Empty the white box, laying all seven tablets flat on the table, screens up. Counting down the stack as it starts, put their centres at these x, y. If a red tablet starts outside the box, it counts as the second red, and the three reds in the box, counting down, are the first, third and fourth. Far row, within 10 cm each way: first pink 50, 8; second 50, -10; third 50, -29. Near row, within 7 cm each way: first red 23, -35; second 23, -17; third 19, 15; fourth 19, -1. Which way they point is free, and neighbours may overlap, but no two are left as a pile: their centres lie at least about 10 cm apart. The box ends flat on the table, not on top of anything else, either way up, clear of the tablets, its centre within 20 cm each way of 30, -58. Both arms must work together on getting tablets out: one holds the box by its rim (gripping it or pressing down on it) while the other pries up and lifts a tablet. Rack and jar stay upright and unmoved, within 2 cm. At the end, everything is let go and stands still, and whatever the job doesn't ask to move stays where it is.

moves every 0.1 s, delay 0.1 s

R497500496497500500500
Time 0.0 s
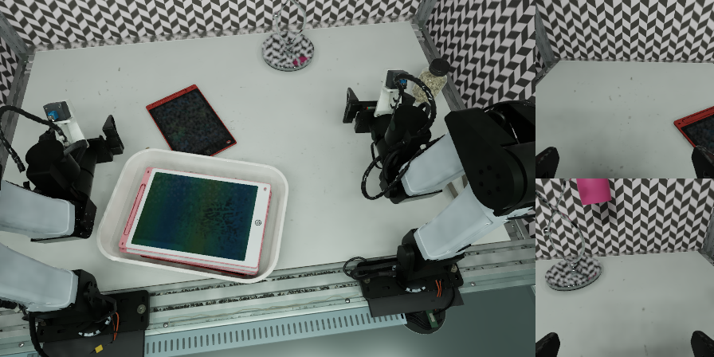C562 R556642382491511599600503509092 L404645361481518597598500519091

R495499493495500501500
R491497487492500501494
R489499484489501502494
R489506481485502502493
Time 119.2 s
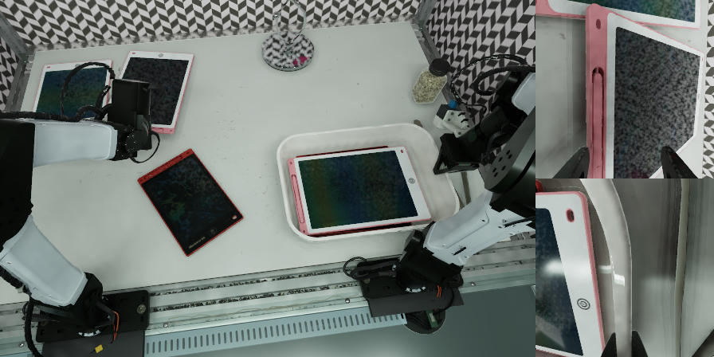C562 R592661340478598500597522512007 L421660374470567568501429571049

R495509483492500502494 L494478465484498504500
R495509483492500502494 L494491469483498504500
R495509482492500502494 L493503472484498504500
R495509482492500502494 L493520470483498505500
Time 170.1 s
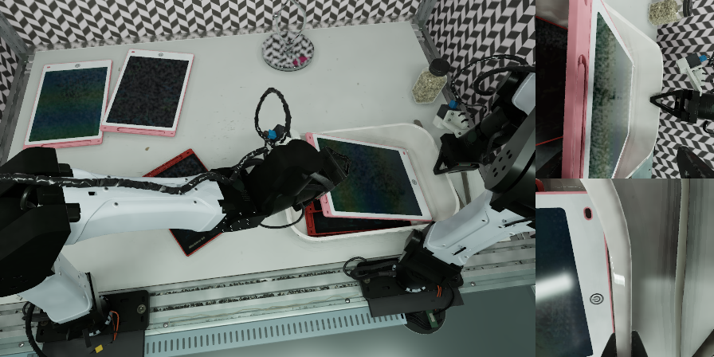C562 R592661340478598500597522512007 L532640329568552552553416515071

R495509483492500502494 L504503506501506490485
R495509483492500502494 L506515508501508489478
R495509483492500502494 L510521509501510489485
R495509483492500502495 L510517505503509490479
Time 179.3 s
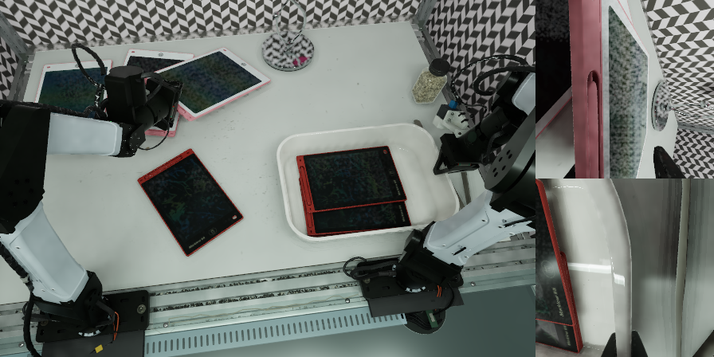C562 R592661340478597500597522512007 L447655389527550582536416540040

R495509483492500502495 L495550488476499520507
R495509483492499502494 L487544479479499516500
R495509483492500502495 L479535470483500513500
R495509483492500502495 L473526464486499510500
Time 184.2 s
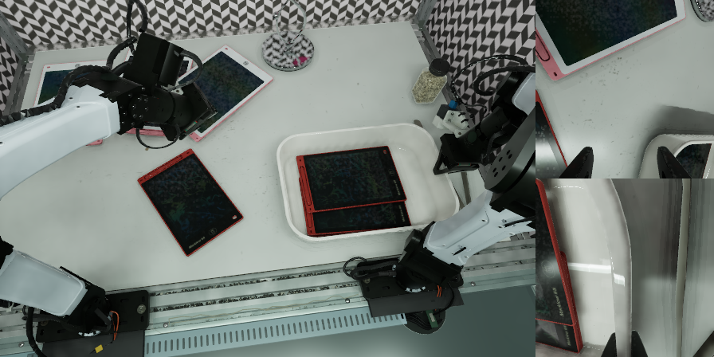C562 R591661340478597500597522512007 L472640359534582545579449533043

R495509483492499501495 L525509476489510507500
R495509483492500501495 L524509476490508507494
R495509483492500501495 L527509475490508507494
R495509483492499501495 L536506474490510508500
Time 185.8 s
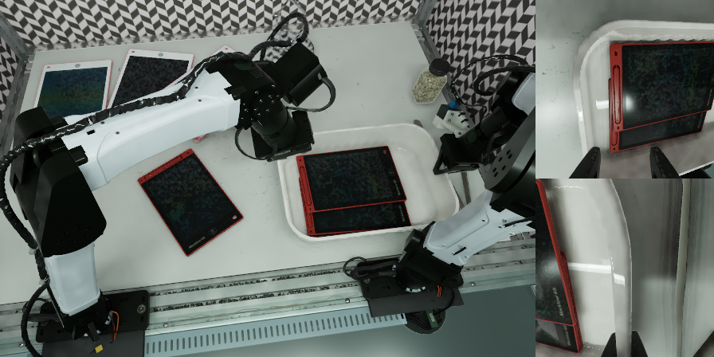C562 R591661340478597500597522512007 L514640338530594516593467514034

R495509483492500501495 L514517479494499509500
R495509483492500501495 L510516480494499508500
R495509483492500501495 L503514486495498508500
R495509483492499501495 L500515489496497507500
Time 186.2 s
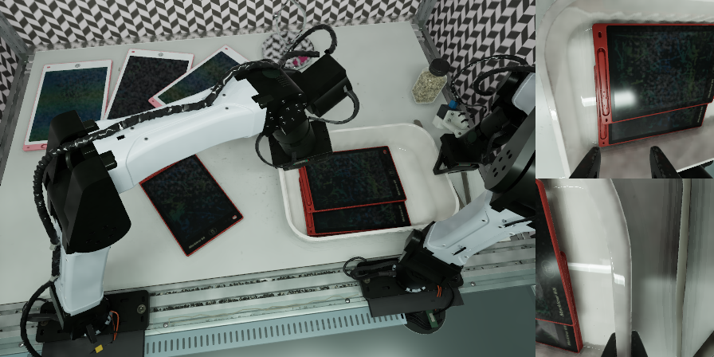C562 R591661340478597500597522512007 L520641333528595513595470512034

R495509483492499501495 L499515490496498507500
R495509483492499501495 L500517489496498507500
R495509483492500501495 L501517489496499507500
R495509483492500501495 L501517489496499506500
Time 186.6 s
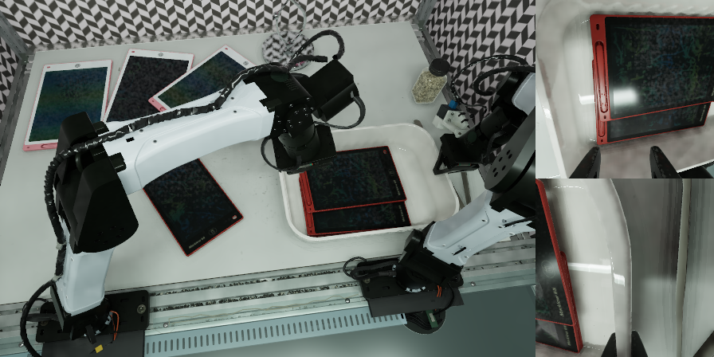C562 R591661340478597500597522512007 L522643331527596512595472513034

R495509483492499501495 L501516489497499506500
R495509483492499501495 L500515490497498506500
R495509483492499501495 L499513492497498506500
R495509483492500501495 L498512494497498505500
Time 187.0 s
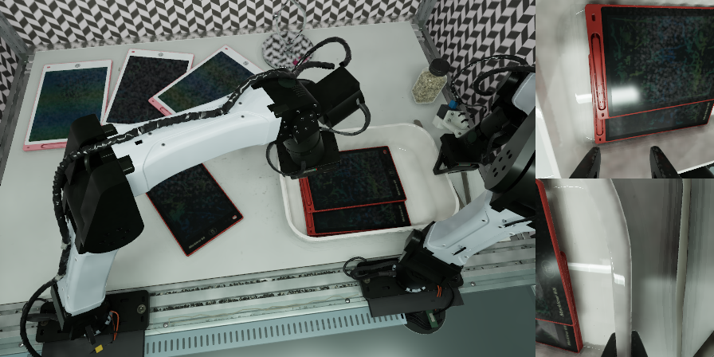C562 R591661340478597500597522512007 L523644330526596511595473512034

R495509483492500501495 L496511495497498505500
R495509483492499501495 L495511495497498505500
R495509483492499501495 L495511495498498505500
R495509483492499501495 L495511495498498505500
R495509483492500501495 L495511495497498505500
R496509483492500501495 L495511495497498505500
R495509483492499501495 L495511495497498505500
R495509483492499501495 L495511495497498505500
R495509483492499501495 L495511494497498505500
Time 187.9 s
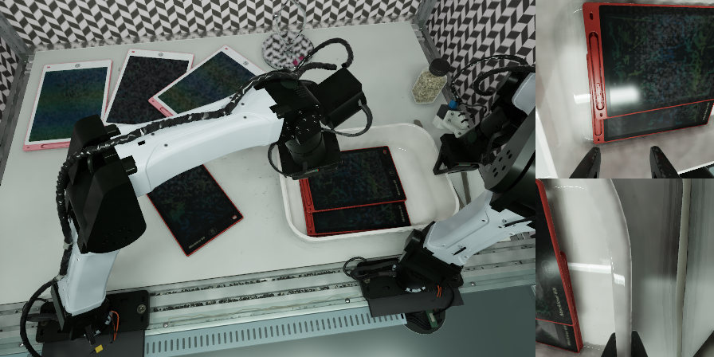C562 R591661340478597500597522512007 L523645330525596511596473513034

R495509483492500501495 L496510495498499505500
R495509483492500501495 L497507496499499504500
R496509483492499501495 L498504497
R496509483492499501495 L499503498
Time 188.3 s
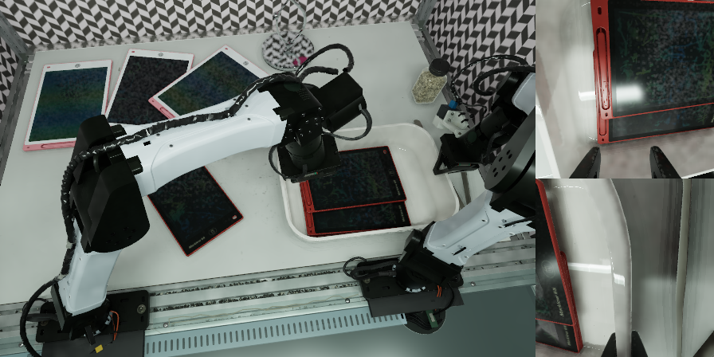C562 R591661340478597500597522512007 L522647329523597510596476514034

R495509483492499501495 L499503498
R495509483492500501495 L499503498
R496509483492500501495 L499503498
R495509483492499501495 L499503498
R495509483492499501495 L499503498
R496509483492499501495 L499503498
R496509483492500501495 L499503498
R495509483492500501495 L499503498
R495509483492500501495 L499503498
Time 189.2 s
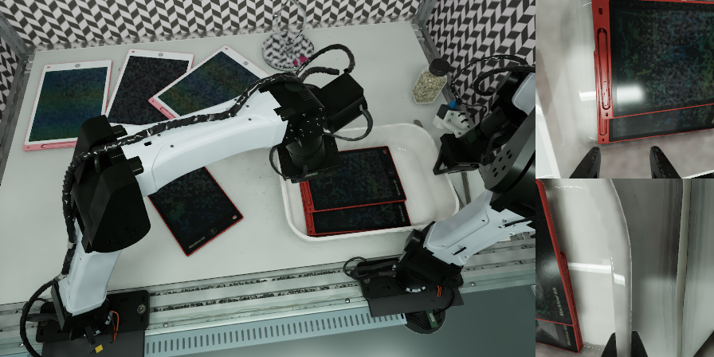C562 R591661340478597500597522512007 L522647329522597510596477515034

R496509483492499501495 L499502498
R495509483492499501495 L498517503501500505500
R495509483492499501495 L496531508502500509500
R495509483492500501495 L496537510503500511500
R496509483492500501495 L496542512504500512500
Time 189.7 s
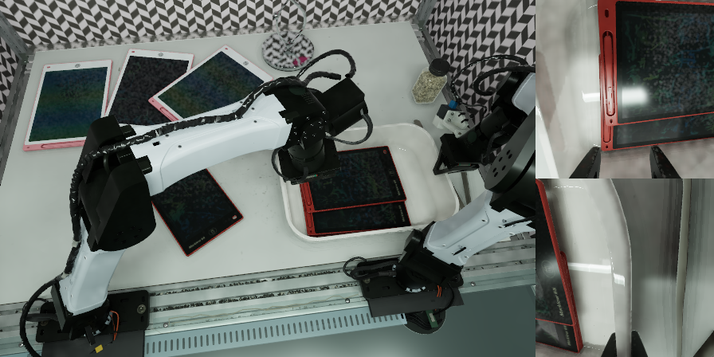C562 R591661340477597500597522512007 L521654330515598510597483515034

R495509483492499501495 L496540514505501512500
R495509483492499501495 L498533514506502510500
R496509483492499501495 L499524510505502506500
R495509483492500501495 L500517506504502503500
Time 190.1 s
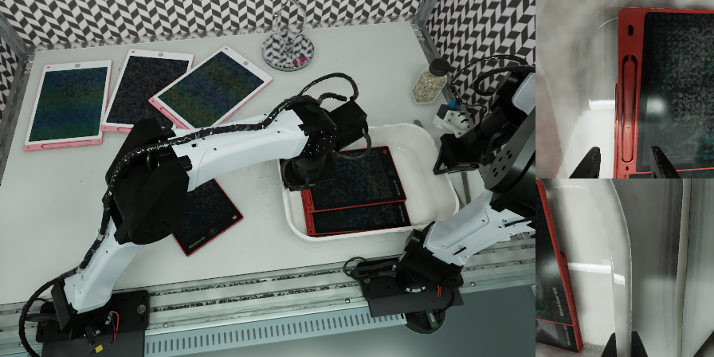C562 R591661340477597500597522512007 L520665333505599512599493516034

R496509483492500501495 L500512503503502501500
R496509483492499501495 L498516501502502501500
R495509483492499501495 L496519499
R495509483492499501495 L497519499
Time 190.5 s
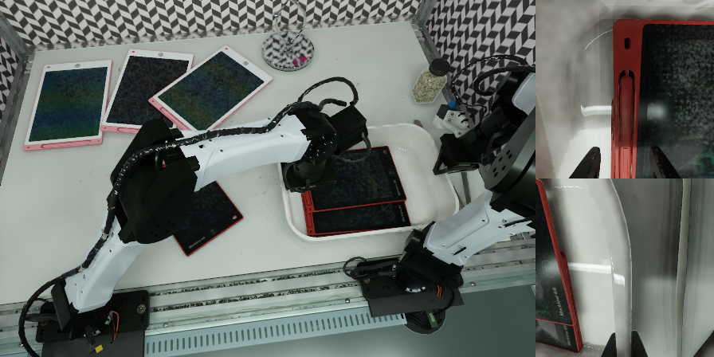C562 R591661340477597500597522512007 L520669334505599514599493516034

R496509483492500501495 L494519496499502502500
R496509483492500501495 L490521492497502503500
R496509483492499501495 L496519491496503502500
R495509483492499501495 L503519491494504501500
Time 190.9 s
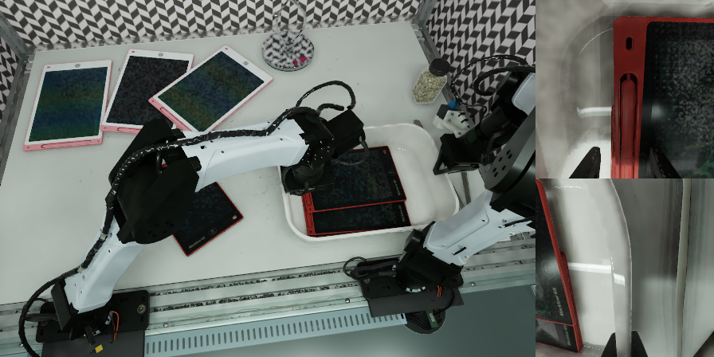C562 R591661340477597500597522512007 L521670335506599515598491516033

R495509483492500501495 L510518490493505500500
R495509483492500501495 L516518489493505499500
R496509483492499501495 L517518488492505499500
R496509483492499501495 L518517486492506499500
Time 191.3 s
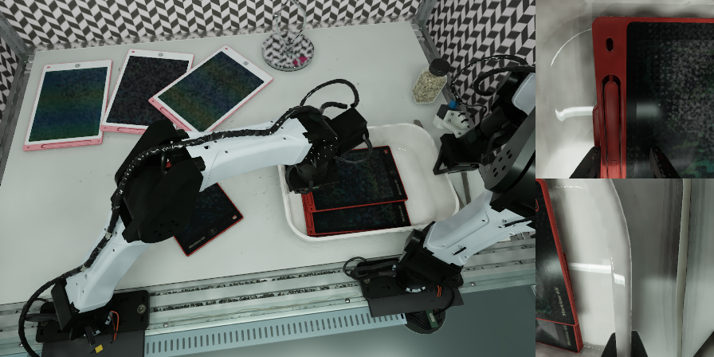C562 R591661340477597500597522512007 L525670335510599514598488514033

R496509483492499501495 L519517485492506498500
R496509483492500501495 L520516485492506497500
R495509483492500501495 L521516484492509497511
R496509483492499501495 L523514484492511496511
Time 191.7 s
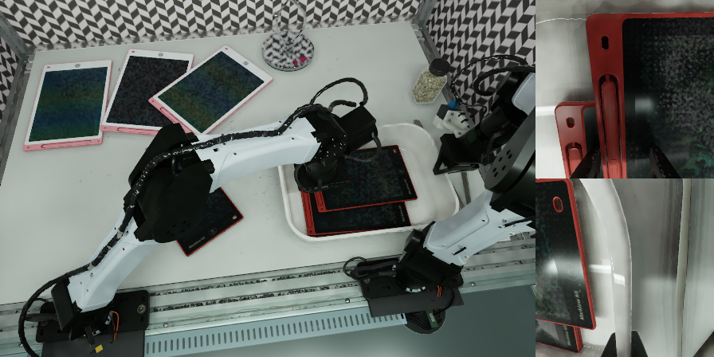C562 R591661340477597500597522512007 L531670335514598511598485512038

R496509483492499501495 L523514483492513496520
R496509483492499501495 L522513483492514495515
R496509483492499501495 L521513482492515495522
R495509483492500501495 L521512481492515495515
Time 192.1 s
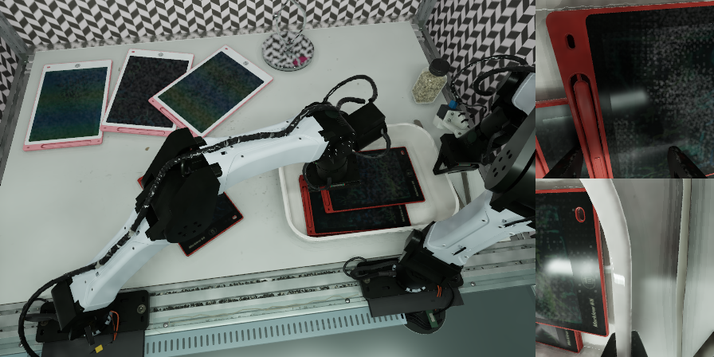C562 R591661340477597500597522512007 L537669334520598507598480504062

R495509483492499501495 L522511481492515495522
R496509483492500501495 L521511480492515495515
R496509483492499501495 L518512481493513496507
R495509483492499501495 L519512483495511494500
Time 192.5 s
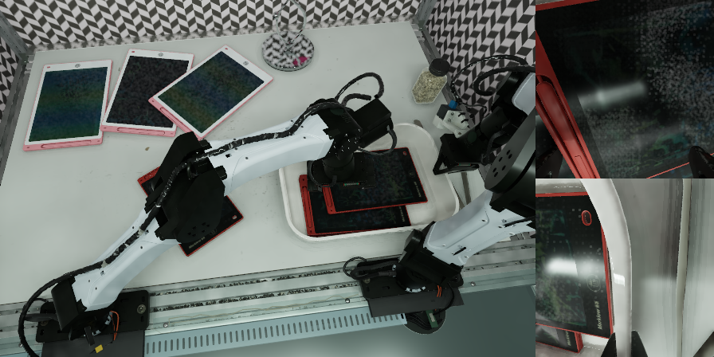C562 R591661340477597500597522512007 L541668333524597501597476495087

R495509483492500501495 L522511485496509492500
R496509483492500501495 L525510486497508491500
R496509483492499501495 L527509487497508490500
R495509483492499501495 L530508487498509488500
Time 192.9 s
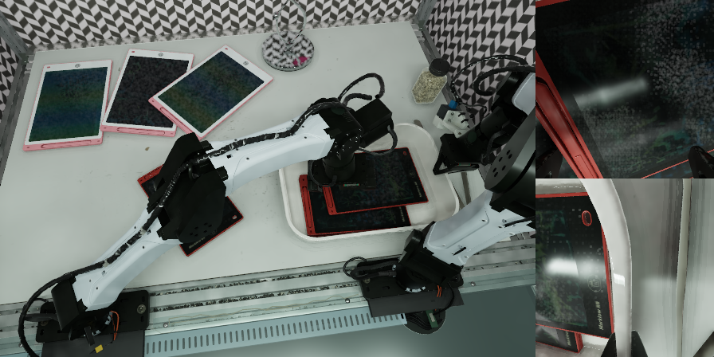C562 R591661340477597500597522512007 L541668332524597500597476493087

R496509483492499501495 L533507487498509487500
R496509483492500501495 L534507488499509486500
R495509483492500501495 L534507488499508486500
R496509483492499501495 L534507488499508487500
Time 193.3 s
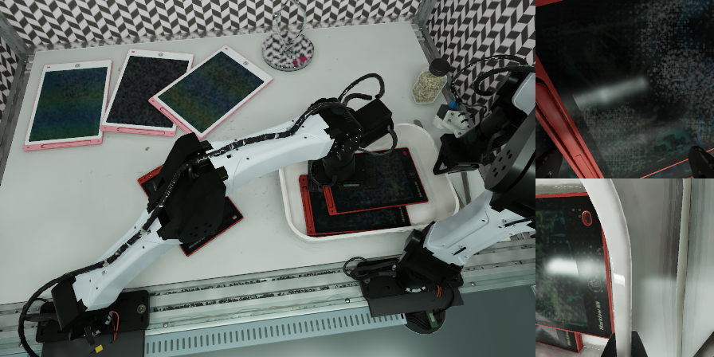C562 R591661340477597500597522512007 L541668332524597500597476492087

R496509483492499501495 L534507488499508487500
R496509483492499501495 L534507488499508487500
R495509483492500501495 L534507488499508487500
R495509483492500501495 L534507488499508487500
R496509483492500501495 L534507488499508487500
R496509483492499501495 L534507488499508487500
R495509483492499501495 L536497489501508485500
R495509483492499501495 L539488489503509484500
R496509483492500501495 L541478490506509482500
R496509483492500501495 L542469490508509481500
R495509483492499501495 L544460492510509479500
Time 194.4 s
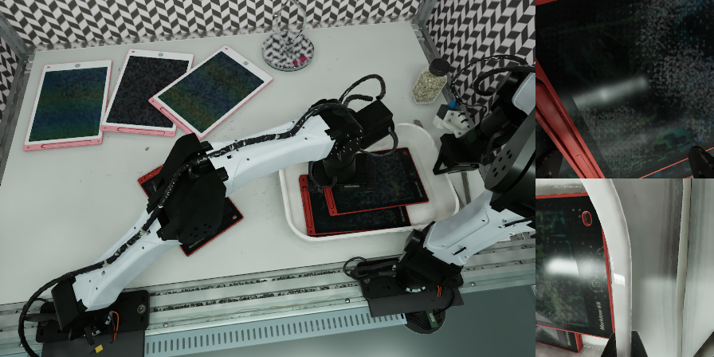C562 R591661340477597500597522512007 L542668330524597500597476490087

R496509483492499501495 L543451498512507478500
R496509483492499501495 L541450504517505478500
R495509483492500501495 L541449504520503477500
R495509483492500501495 L541449504524502478500
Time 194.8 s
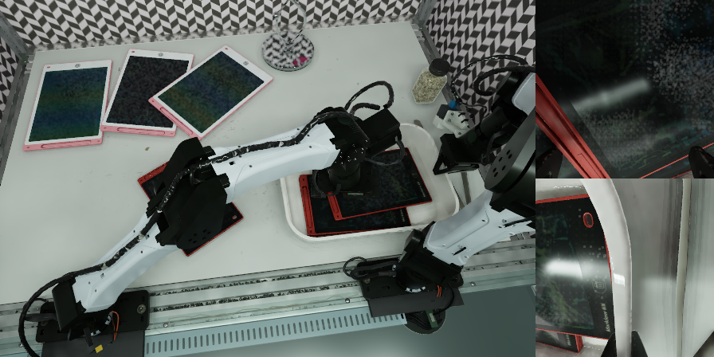C562 R591661340477597500597522512007 L542667328523597506597478486087

R496509483492499501495 L541450504525501478500
R495509483492499501495 L541453504524500479500
R495509483492499501495 L541455504524499478500
R496509483492500501495 L540456504523498479500
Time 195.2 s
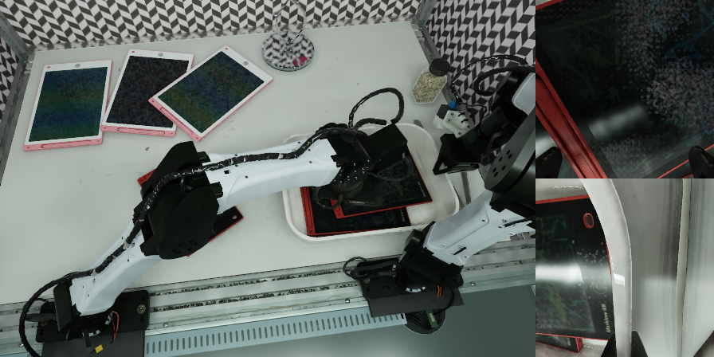C562 R591661340477597500597522512007 L543665328522595522597482482087

R496509483492500501495 L540456503523498478500
R496509483492499501495 L539455503522498479500
R495509483492499501495 L538455502522498479500
R495509483492499501495 L537455502522498479500
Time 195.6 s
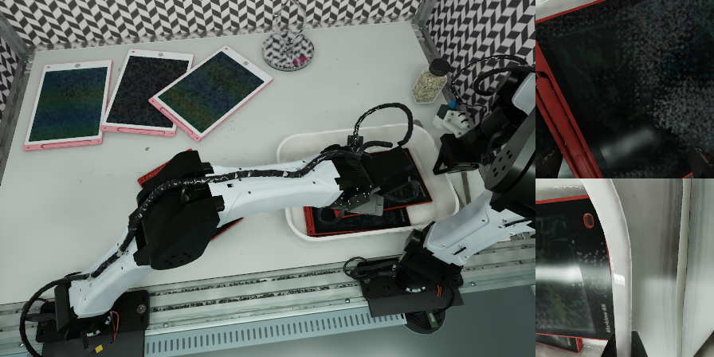C562 R591661340477597500597522512007 L543666328518590540598489481087

R496509483492500501495 L537455501522498479500
R496509483492500501495 L537451504515492474500
R496509483492500501495 L536446506508487468500
R495509483492499501495 L536444507502483463500
